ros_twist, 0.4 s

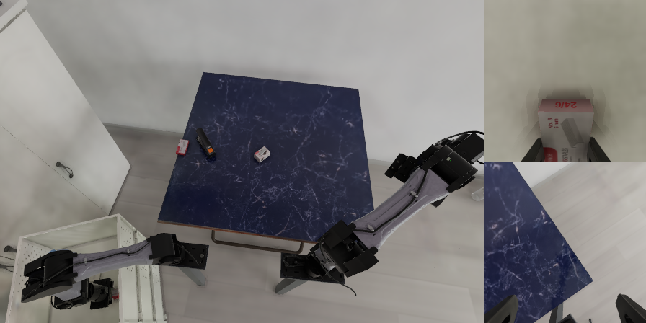R 194 -431 310, 38 -29 -88, -60 -80 0, 92. L -132 534 -286, 3 -3 -100, 97 24 2, 38. Camera -174 11 947, 51 3 -86, 9 -100 2

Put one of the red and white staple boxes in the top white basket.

right_twist: {linear: {x: 0.000, y: 0.000, z: 0.000}, angular: {x: 0.00, y: 0.00, z: 0.00}}
right_gripper: {position: 0.092}
left_twist: {linear: {x: 0.001, y: 0.001, z: -0.001}, angular: {x: -0.01, y: 0.00, z: 0.01}}
left_gripper: {position: 0.027}
